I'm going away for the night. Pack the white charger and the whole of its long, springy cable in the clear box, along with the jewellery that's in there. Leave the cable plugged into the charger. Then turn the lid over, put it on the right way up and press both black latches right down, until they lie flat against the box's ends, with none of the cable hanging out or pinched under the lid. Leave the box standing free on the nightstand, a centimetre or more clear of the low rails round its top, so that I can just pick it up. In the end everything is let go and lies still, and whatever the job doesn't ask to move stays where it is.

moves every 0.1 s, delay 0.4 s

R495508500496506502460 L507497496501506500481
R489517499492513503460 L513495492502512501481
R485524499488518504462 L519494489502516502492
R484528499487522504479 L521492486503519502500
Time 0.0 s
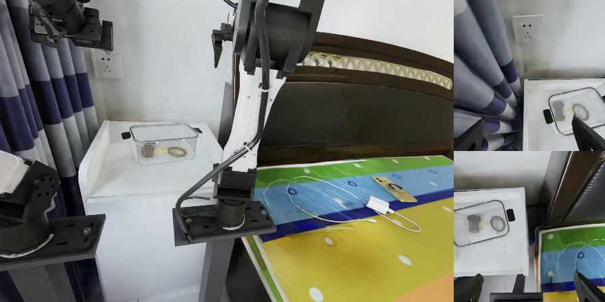C527 R504514405489589545596498528092 L418514384476553581595498530092

R486528498487525502490 L522493486503520503500
R486528496488526501500 L524494487502522503500
R486527496490528499500 L525495487502522503500
R486527495491528498500 L526493487503523503500
R486527495493529497500 L525493487503522503500
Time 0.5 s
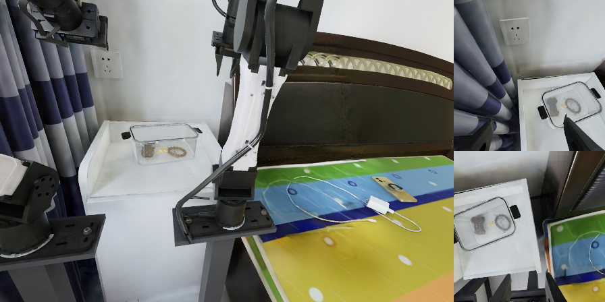C527 R497522405492593535599505511033 L423511380488550586599498515074

R486527495494529495500 L525492487503522503500
R485527496496530494500 L525491486504522503500
R485527497497530493500 L525488485505522503500
R485526497499530492500 L525486484506522503500
R485526497502530491500 L525484484506522502500
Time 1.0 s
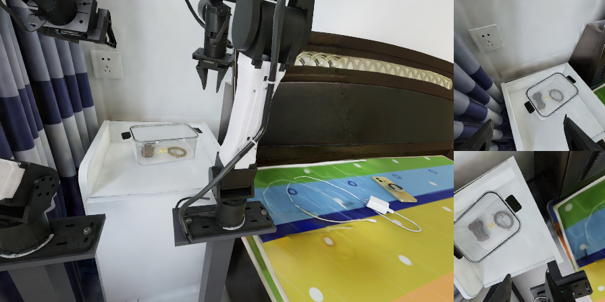C527 R489532403502597523598502480033 L432509374510547588599499489074

R485525496505529490500 L525482484507523502500
R484524497507529489500 L525478483508523502500
R483523498510528489500 L519478487509517502500
R483523499512527489500 L513480491508512501500
R491514500510520492500 L507483494507507501500
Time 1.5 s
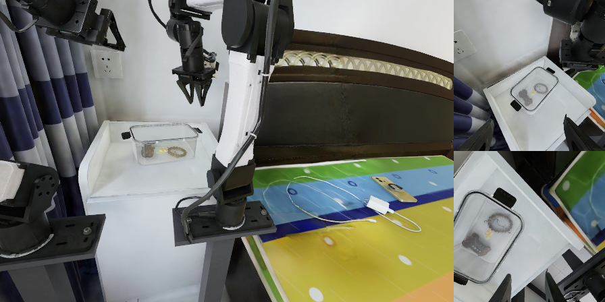C527 R480542401516597516588493453033 L439509370528547584595501468074

R492512501511518493500 L504484495506504501500
R492511501512516493500 L503484496506503501500
R489512500512514493500 L502485496505502500500
R494509501509510494500 L502485496505502500500
R496506502509509495500 L502485496505502500500
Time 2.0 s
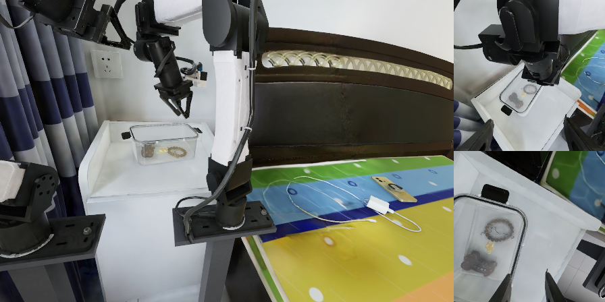C527 R472551399532593518569490428033 L444507367541545580589502454074

R496506502509508496500 L502485496505502500500
R494507502508506495500 L502485496505502501500
R494507501507506495500 L502485496505502501500
R494506502507505496500 L501485497505502501500
R494504502508505496500 L501485497505501501500
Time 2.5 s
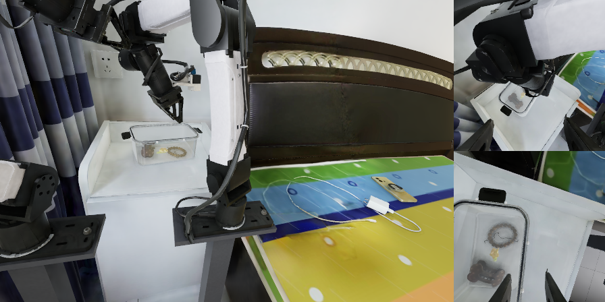C527 R468555398540589522558494419033 L444507367541545579588502453074

R494503502508504496500 L502486497505502501500
R496501503506503497500 L501486497505501500500
R498500504504501498500 L500486498505501500500
R500498504503500498500 L501486497505501500500
R500498504503500498500 L502486497505502500500
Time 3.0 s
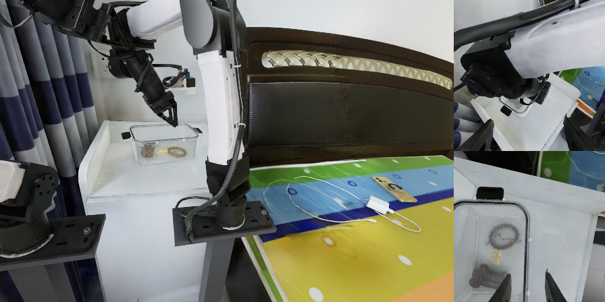C527 R465558398544587524553497415033 L444507367541545579588503453074

R499498504503499498500 L501486497505502501500
R499498504502499498500 L501486497505502501500
R499498503502499498500 L501486497505501501500
R499498503502499498500 L501486497505501500500
R499498504502499498500 L501486497505501500500
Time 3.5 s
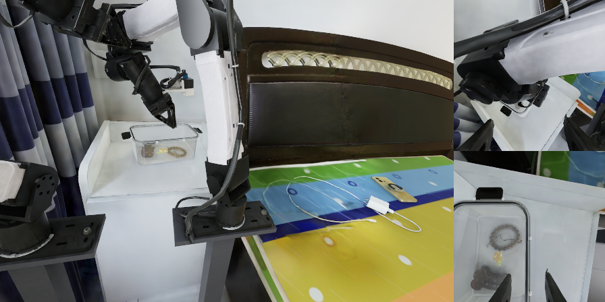C527 R465558398545586525551498414033 L444507367541545579588503453074

R499498503502499498500 L501486497505501500500
R499498503502499498500 L501486497505501500500
R499498503502499498500 L501486497505501500500
R499498504502499498500 L501486497505501500500
R499498504502499498500 L501486497505501500500
R499498503 L501486497505501500500
R499498503 L501488498504501500500
R499498502 L501492498503501500500
R499498502 L501496499
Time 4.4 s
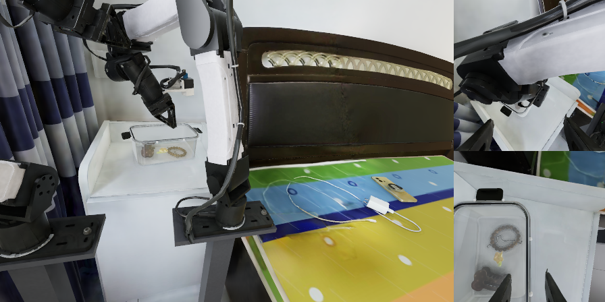C527 R465558398545585525550499414033 L444507367541544579588503453074

R499498502 L501497500
R499498502 L501497500
R499498502 L500497500
R499498502 L500497500
R499498502 L501497500
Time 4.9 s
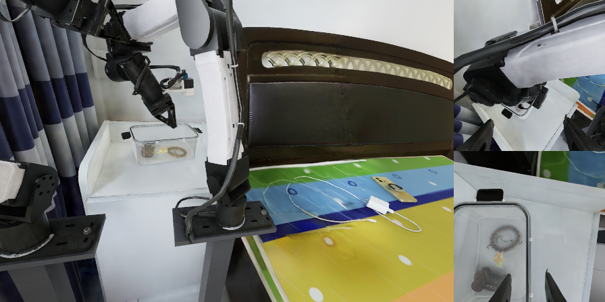C527 R465558398546585525550499414033 L444504366542542581588504453074

R499499502 L501497500
R499499501 L500497500
L500497500
R499502501 L500497500
R499505501 L500497500
R499508501 L500497500
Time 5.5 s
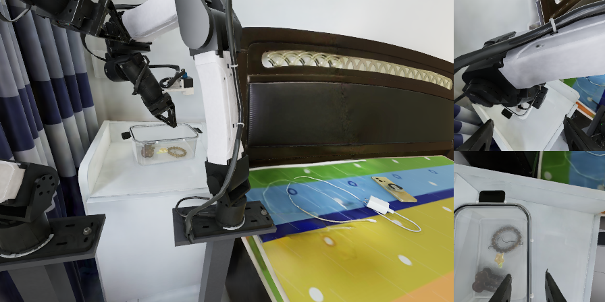C527 R465558398546584527551499414033 L445504366542542581588504452074

R499511501 L500497500
R501513499 L500498500
R503513498 L500498500
R503513498
R502514498
R503515498
R503514498
R503514498
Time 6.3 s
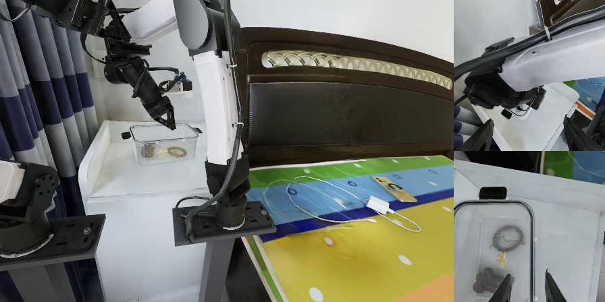C527 R464561399546585527551500414033 L445504366542542580588504452074

R503514498
R504512497
R504512497
R503513498
R503512498
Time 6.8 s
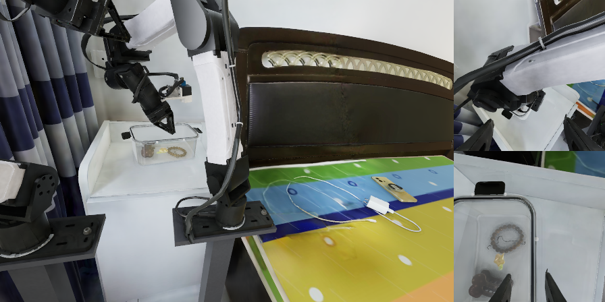C527 R464564399545585527551501414033 L445504366542542581588504452074

R504513497
R504513497
R504512497
R504512497
R503513498
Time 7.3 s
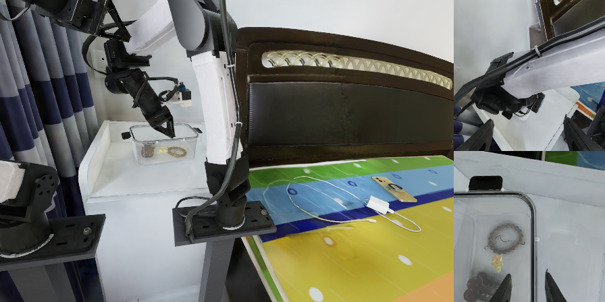C527 R464567399545585527551501414033 L445504366542542581588505452074

R504512498
R504509497
R504507497
R504507497
R504506497
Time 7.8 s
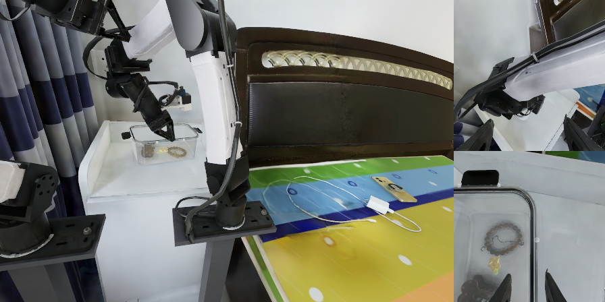C527 R464570399545585527551501414033 L445504366542541581588505452074

R504506497
R504507497
R503507497
R504506497
R504506497
R503507497
R503507497
R504507497
R504506497
R504506497
R504507497
R503507497
R504507497
R504506497
R504506497
R504507497
R503507497
R504507497
R504506497
R504506496
R503506497
R503507497498500499468
R503507497498500499468
R503507497498500499490
R503507496498500499493
R503507496498500499493
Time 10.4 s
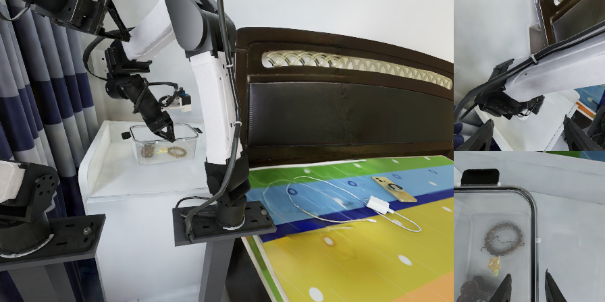C527 R464570399546584528551501414021 L445504366542541581588505452074

R503507496498500499493
R503507496
R503507496
R504507496
R504506496
R504506496
R504506496
R504506496
R504506496
R504494496
R504481495
R504476494498498506493
R500473496500497516492
R500471496502495523492
R504471493501494525492
R507476491499493524492
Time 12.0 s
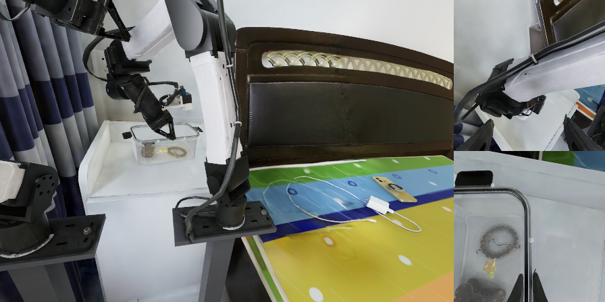C527 R466569398549584525551496414008 L445504366542541581588505452074

R506479490498492524492
R505481490498491525492
R504481489499490525492
R504481488499490525492 L507501502505506502500
R502482488499489525492 L513502503509512503500
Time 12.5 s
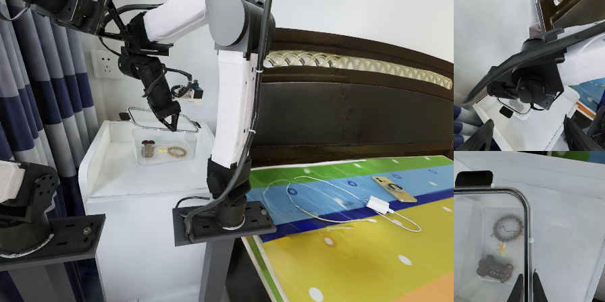C527 R466560395522593530554514417008 L445504366542541581588505452074

R501483489499489526492 L518509502511517504500
R500483488499488527492 L521518502509520505500
R498483487497488527492 L523520502509521506500
R497483487497488528492 L524519501510522506500
R495483487497487529492 L523519500510522506500
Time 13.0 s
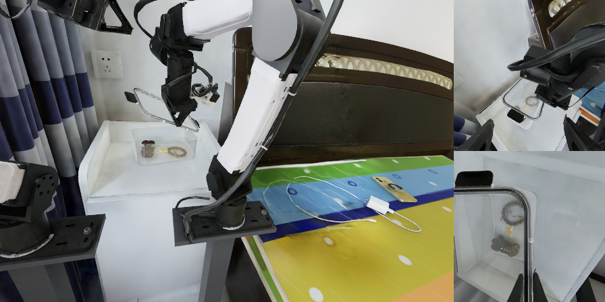C527 R470554392490595531553531421008 L446500367546533582585511448074

R494482486498487529492 L523519500510522506500
R493481486499486530493 L523518500510522506500
R493480486499486531492 L523519501510522506500
R494480486499486531492 L523522502509522506500
R493478486501485532493 L524523502509522506500
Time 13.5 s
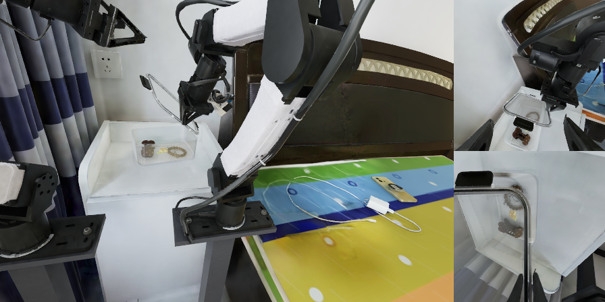C527 R475551390461589525545542421008 L454501369563521575569528434074

R492478488503486531493 L522522501508521506500
R491478490504487529492 L520522499507519505500
R492478493506489526493 L518521498505517504500
R492480496508492520492 L514519497502513503500
R493481498508493518493 L512518498501511503500
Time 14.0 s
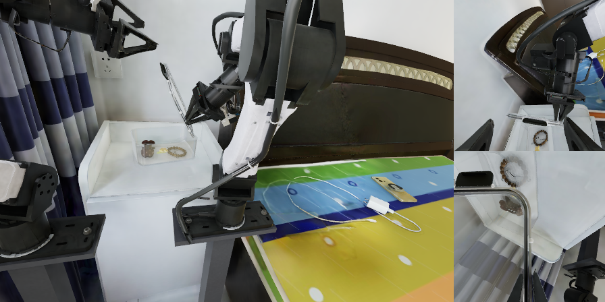C527 R478549386434574514536547420008 L461501371578512561550547427074

R495481497506495518492 L512518499502511503500
R498482498505495519492 L513518499503512503500
R498481500507496520492 L513519499503512503500
R497482503510497516492 L511518498501509502500
R496482506512498512492 L508518498498507501500
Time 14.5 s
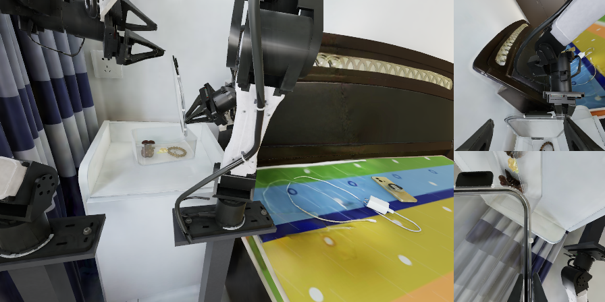C527 R478547383420559506532552421008 L465503371587510549536557426074

R496483505510500510493 L505517498497504501500
R497485505507501508492 L504517499496503501500
R498486504506502508493 L504517499496503501500
R498486504505502507493 L504517499495503500500
R498487504505502507492 L504517499495502500500
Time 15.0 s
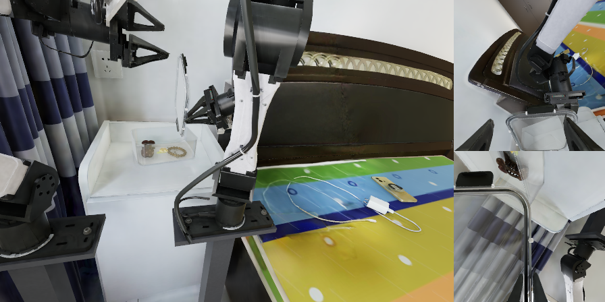C527 R478546381413549501530555422008 L468503371591509542527563427074

R497487504505502507493 L504517499495502500500
R497487504505502507493 L503517499494502500500
R497487504505502507493 L503516500494502500500
R497487504505502507493 L503516500495502500500
R497487504505502507492 L503516499495502500500
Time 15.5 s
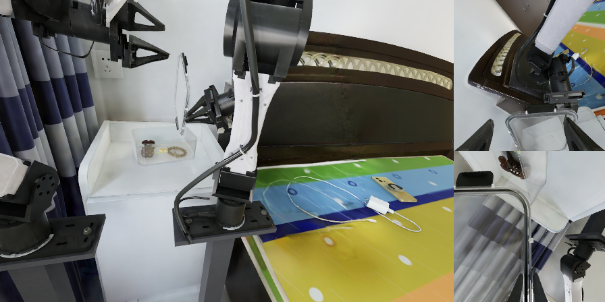C527 R478545381413548502530557423008 L468503371591508541527564428074

R498488504504501506492 L503516499495502500500
R498490502504501505492 L503517499494502501500
R499493502503500503493 L503517500494502501500
R500495501 L503516500495502500500
R500496501 L503514500495502500500
R500496501 L503515499495502500500
